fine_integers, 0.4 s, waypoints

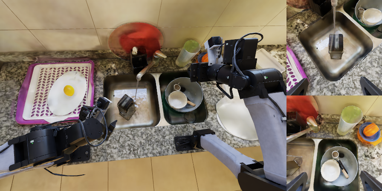R 280 -292 256, 63 3 -78, 6 -100 0, 91. L 132 104 176, 54 -41 -74, -62 -79 -2, 91. Camera 9 -3 707, 35 -9 -93, -9 -99 6
27955,-29231,25556,-29463,-834,-10432,9143,13198,10405,17560,25861,-8994,10118,9083

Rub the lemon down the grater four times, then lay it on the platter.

done
